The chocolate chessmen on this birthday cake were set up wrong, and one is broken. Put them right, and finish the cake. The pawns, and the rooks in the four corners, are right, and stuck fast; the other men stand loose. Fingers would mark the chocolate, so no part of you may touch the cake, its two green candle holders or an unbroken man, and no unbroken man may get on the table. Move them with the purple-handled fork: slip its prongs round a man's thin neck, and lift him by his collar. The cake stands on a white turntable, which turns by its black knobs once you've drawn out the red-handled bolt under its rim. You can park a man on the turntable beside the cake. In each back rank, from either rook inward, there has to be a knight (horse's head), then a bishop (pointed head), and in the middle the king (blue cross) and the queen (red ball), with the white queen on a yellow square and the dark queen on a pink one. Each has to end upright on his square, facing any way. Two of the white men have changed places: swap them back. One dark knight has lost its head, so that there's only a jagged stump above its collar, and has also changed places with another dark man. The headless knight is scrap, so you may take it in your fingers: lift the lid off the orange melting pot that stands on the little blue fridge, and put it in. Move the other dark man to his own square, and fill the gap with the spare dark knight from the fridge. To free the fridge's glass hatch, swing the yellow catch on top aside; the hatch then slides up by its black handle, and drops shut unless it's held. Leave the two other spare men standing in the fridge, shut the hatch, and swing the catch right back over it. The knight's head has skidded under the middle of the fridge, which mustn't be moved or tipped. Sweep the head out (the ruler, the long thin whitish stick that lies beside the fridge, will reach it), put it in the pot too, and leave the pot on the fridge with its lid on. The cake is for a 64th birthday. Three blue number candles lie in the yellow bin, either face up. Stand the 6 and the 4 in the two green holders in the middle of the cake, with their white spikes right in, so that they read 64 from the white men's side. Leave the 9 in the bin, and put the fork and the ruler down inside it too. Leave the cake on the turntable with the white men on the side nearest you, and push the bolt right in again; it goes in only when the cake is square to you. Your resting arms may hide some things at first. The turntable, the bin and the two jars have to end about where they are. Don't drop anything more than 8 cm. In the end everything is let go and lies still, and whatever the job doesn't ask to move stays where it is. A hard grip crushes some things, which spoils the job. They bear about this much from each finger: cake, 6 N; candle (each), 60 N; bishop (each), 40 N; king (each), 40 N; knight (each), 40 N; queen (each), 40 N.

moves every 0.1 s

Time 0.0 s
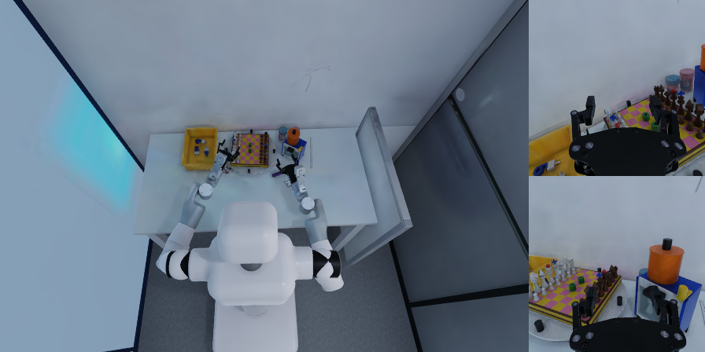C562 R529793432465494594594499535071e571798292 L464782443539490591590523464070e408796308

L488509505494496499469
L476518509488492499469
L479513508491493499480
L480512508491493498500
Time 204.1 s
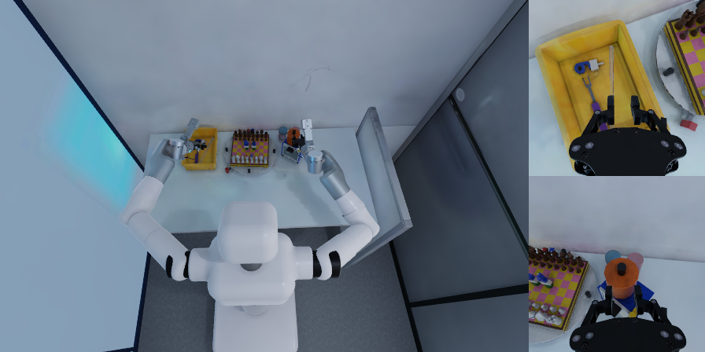C562 R543775451484550585598499519028e600762334 L422801456521574564595500469021e384750339

hold
hold
hold
hold
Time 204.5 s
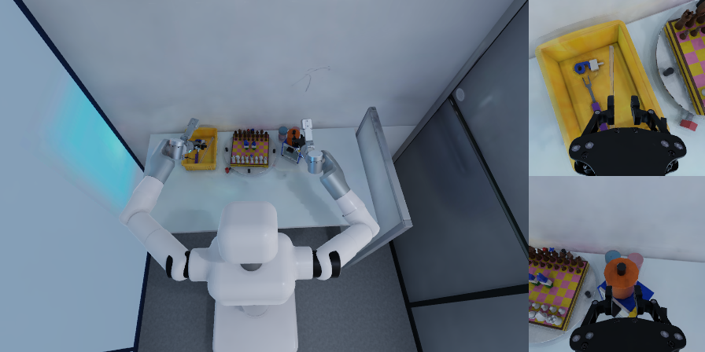C562 R543775451484550585598499519028e600762334 L422801456521574564595500469021e384750339

hold
hold
hold
hold
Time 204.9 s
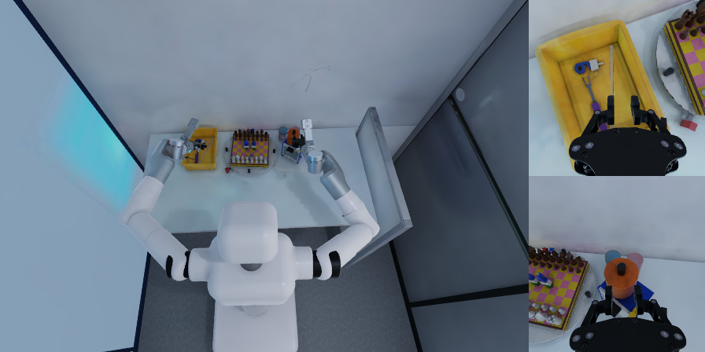C562 R543775451484550585598499519028e600762334 L422801456521574564595500469021e384750339

done
